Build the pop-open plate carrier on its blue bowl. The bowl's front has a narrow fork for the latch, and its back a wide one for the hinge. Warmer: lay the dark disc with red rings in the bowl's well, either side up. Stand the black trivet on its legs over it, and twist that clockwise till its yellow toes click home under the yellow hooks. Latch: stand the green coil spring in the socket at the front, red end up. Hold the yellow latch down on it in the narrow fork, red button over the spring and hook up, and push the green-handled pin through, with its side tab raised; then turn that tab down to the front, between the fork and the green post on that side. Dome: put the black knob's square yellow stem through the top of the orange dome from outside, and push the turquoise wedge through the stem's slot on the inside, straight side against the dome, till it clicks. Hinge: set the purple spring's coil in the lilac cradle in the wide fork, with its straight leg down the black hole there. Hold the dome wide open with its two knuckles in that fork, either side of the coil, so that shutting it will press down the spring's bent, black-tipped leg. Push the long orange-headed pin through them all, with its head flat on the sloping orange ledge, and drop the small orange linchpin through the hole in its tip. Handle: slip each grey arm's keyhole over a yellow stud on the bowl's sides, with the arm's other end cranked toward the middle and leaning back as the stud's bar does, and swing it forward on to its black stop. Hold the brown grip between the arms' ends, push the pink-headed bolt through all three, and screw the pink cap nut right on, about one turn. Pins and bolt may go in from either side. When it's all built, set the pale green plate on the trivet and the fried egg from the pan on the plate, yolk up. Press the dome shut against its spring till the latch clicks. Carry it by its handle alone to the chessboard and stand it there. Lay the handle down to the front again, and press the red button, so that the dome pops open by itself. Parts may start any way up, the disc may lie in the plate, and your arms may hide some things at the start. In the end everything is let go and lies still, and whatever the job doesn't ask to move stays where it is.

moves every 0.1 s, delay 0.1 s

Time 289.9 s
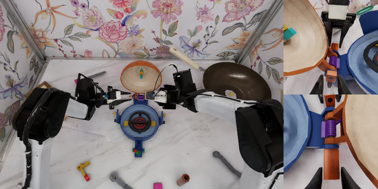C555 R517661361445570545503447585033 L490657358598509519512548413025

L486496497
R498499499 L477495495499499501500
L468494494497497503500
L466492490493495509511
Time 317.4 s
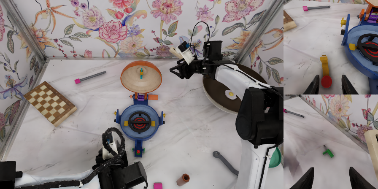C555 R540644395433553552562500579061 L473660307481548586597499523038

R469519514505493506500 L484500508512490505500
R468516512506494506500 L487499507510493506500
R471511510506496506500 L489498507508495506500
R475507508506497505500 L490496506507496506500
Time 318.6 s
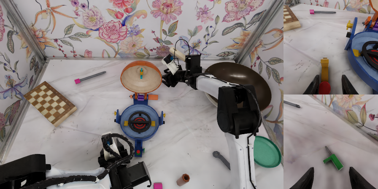C555 R527665400431552551559499581061 L472663309474540588595494531038

R488493510503497505500 L489497500502498507500
R488490509504497505500 L492499500501499505500
R489490507503497505500 L495500499500500503500
R490490504503497505500 L498501499
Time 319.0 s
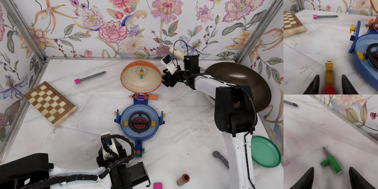C555 R526667402431552551559499581061 L470662309471536588595499532038

R491490503503496505500
R491489503503496504500
R491490503502496504500
R491490501502496504500
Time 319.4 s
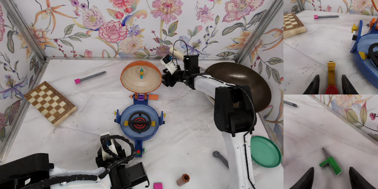C555 R526666403431551551559498581061 L469662309470536588595500532038

R493493499501497504500
R495497498500498503500
R497499498
hold
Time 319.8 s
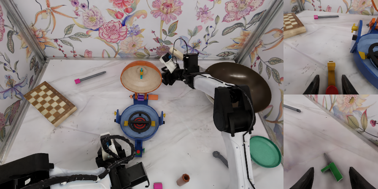C555 R524664403428548550557499582061 L469662309470536588595500532038

hold
R501502499
R501503499
R501502499
R501502499
R501502499
R501502499
R501502500
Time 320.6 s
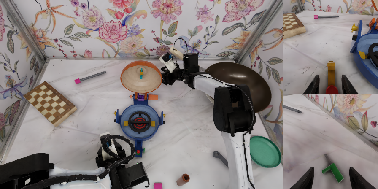C555 R524664403427547550556499583061 L469662309470536588595500532038

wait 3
R502504499500498499500 L504500504500499499500
R504507498501495499500 L507501507499499498500
R504509500501496499500 L507501511
R503509502501498500500 L503504514500500500500
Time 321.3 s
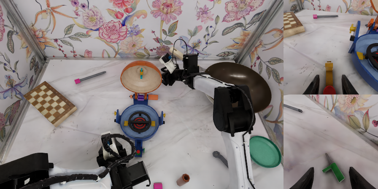C555 R523666402426548548554499584061 L471661311471537588595498532038

R503507504 L499507515
R503503505 L498508514
R503501505 L496509511
R503501504 L497508510500500500500
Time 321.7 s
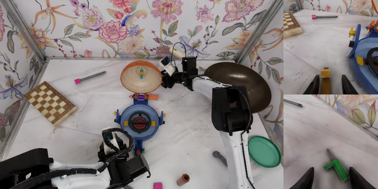C555 R523670402427549547554500584061 L470662315470537588595498533038

R503499504 L498506507
R503500503 L496507505
R504503503 L494508503
R504504502500499500500 L490509502499499502500
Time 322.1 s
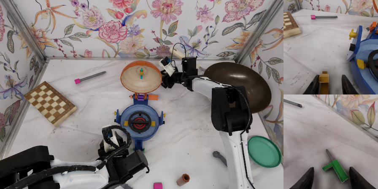C555 R523669402426547548554499584061 L470663316471537588595497532038

R504505501 L490509501499498502500
R503503501 L493507501
R504499501 L494507500
R504498502 L495506500
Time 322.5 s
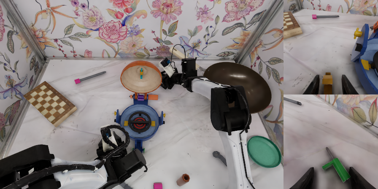C555 R523671402426548548554500584061 L468663317470537588594499533038

R504498502 L495506500
R504498502 L495506500
R503498502 L495506500
R503498502 L496505500
R502498501 L498502500
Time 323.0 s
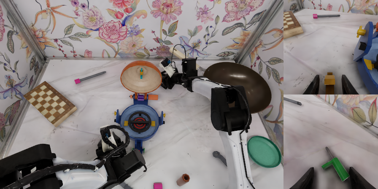C555 R524671402426548548554500584061 L467665317469537587594500534038

R501498501
hold
hold
hold
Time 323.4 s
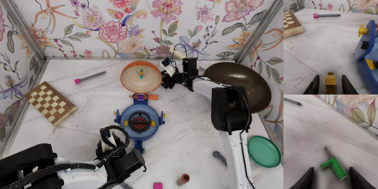C555 R524671403426548547554499584061 L467665317469537587594499534039

hold
hold
R500500500500501500485
R500500500500501500485
R500500500500501500492
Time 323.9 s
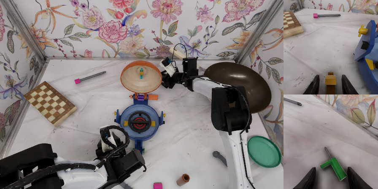C555 R524671403426548547553499584051 L467665317469537587594499534039

hold
hold
hold
R500500500500500500487 L500500500500500500489
R500501500500500500487 L500500500500500500489
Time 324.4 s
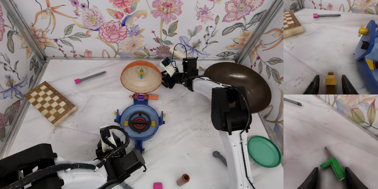C555 R524671403426548547553499584044 L467665317469537587594499534037

R500501500500500500492 L500500500500500500493
hold
hold
hold
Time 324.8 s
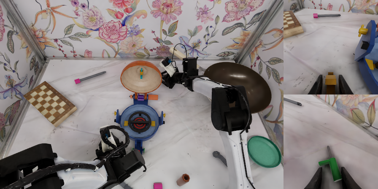C555 R524671403426548547553499584034 L467665317469537587594499534028

R500501499500500500487 L500500500500500500489
R500501499500500500487 L500500500500500500489
R500500500500500500493 L500500500500500500494
hold
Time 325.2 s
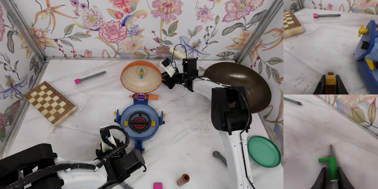C555 R524671402426548547553499584021 L467665317469537587594499534018

R500498501
R500498501
R500498501500500500478 L500500500500500500482
R500498501500500500478 L500500500500500500482
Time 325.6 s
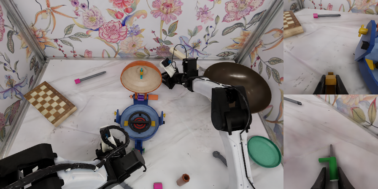C555 R524671402426548547553499584017 L467665317469537587594499534016

R500498501500500500488 L500500500500500500486
R500498501500500500488 L500500500500500500487
R500498501500500500488 L500500500500500500487
R500498501
R500498501
hold
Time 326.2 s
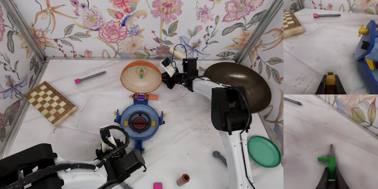C555 R524671403426547547553499584012 L467665317469537587594499534014

hold
hold
hold
hold
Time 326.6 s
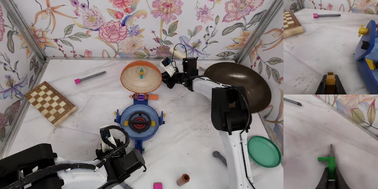C555 R524671403426548547553499584012 L467665317469537587594499534014

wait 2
R501489499500501499490 L501489501
R502478498 L502479501499502499490
R510459490497504497490 L517462499497507495490
R517439482495506495490 L534449497496513491490
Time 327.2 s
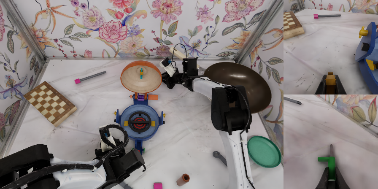C555 R525671402427550546554501584012 L467661317470538587594499533014

R524428469494508493490 L551450492495516490490
R529427461494508492490 L560457486494518492490
R527446455493505492490 L556474482492517495490
R524469454490501492490 L548485481492515496490
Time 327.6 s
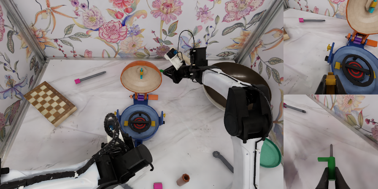C555 R531651394432555549559502580012 L482647315487543590597487520014

R520485452488498493490 L542490482493514496490
R517494448487495494490 L534501484494513495490
R514492445488492495490 L528510486495513494490
R512486444490490496490 L524517488496513494490
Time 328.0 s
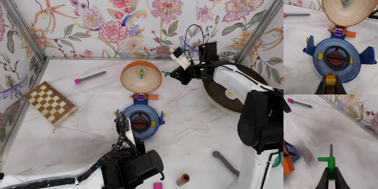C555 R537646382436565542560507580012 L493645311501548587598484508014

R506485458494491498490 L518514491497510495490
R504487455495490500490 L516512495499507495490
R503490451495490502490 L515510498500504495490
R504491443493489502490 L512515498501503497490
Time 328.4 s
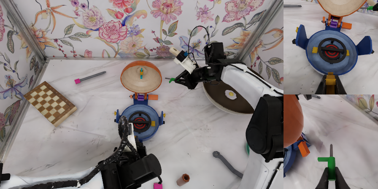C555 R540644372436570533555511583012 L496651309508551585598481502014

R502488456496491503490 L510511498501503498490
R500487457497491504490 L509504498501503497490
R499490452497490505490 L509497498501503496490
R500493444495489505490 L509496498501502497490
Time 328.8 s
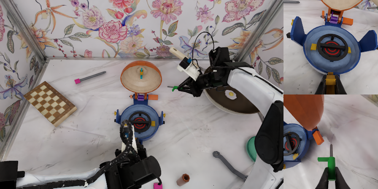C555 R542643360434571525549516586012 L496655308509552585598481501014

R499491457497491504490 L508496498501502498490
R498491457498491506490 L507496498501502498490
R498493453498490507490 L507497499
R498496444496489507490 L505497499
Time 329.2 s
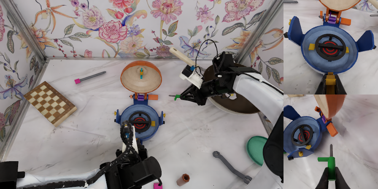C555 R543643349431571517543520588012 L497654308511551585598480500014

R498493457498491506490 L503498500
R495494457499491508490 L502499500
R495497453499490509490
R495500445497489510490
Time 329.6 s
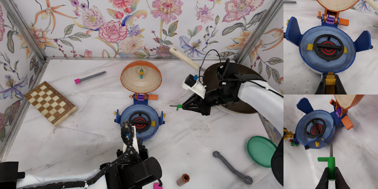C555 R543644335427568509534524591012 L498654308512550586598479499014

R495496458499492509490
R492497458499491511490
R490500455500491512490
R489504448499489514490
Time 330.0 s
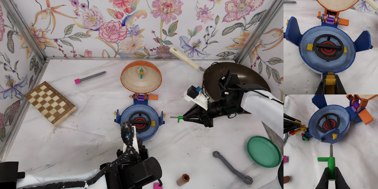C555 R542647324423564502526528593012 L498654308512550586598479499014

R491500460499492511490
R487502465501492513490
R481506465503493514490
R477513459503492516490
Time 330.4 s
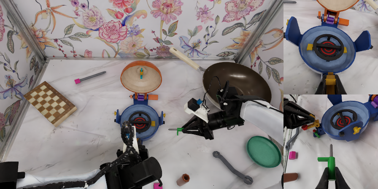C555 R540651314418557496517532593012 L498654308512550586598479499014

R471516470506493516490
R466517483510494516490
R471510493510496514490
R474509500508498512490
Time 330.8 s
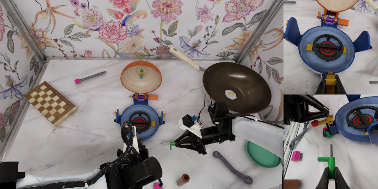C555 R532659305413549492507528596012 L499654308512550586598479499014

R477508505506499511490
R479512503503499510490
R480512502502498509490
R483509502502498509490
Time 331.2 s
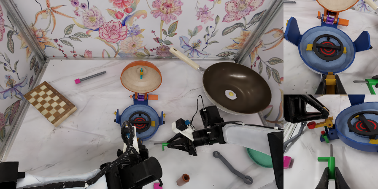C555 R527663307411545493505524597012 L499654308512550586598479499014

R485506500502498508490
R489502496501499507490
R489499494500499505490
R489498492499498505490
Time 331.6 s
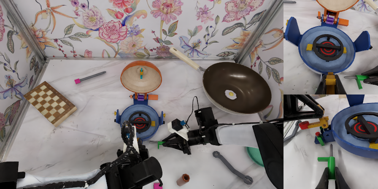C555 R523666309409541495504521598012 L499654308512550586598479499014

R491498492498498504490
R492500491497498503490
R492501490496499503490
R490501489497498503490
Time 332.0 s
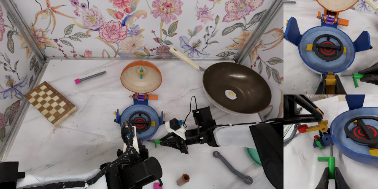C555 R520666310408540495503520598012 L499654308512550586598479499014

R491502489497499502490
R494502490497499502490
R497502491497499501490
R499502491497499501490
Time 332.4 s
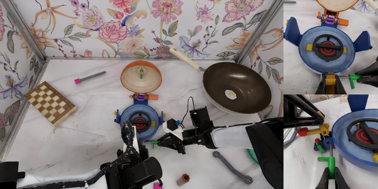C555 R518666309408539494502520598012 L499654308512550586598479499014

R499502491497499501490
R499502491
R499502490
R500502491
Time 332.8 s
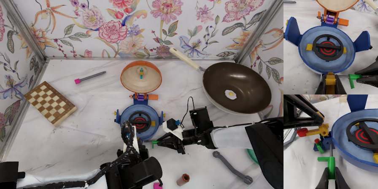C555 R518666309408539494503521598012 L499654308512550586598479499014

R500501494
R500499497
R499499498
R500499498
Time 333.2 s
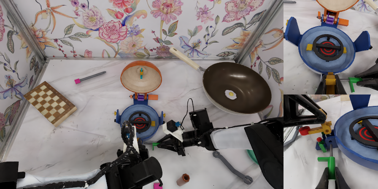C555 R518667308408539493502522597012 L499654308512550586598479499014

hold
hold
hold
hold
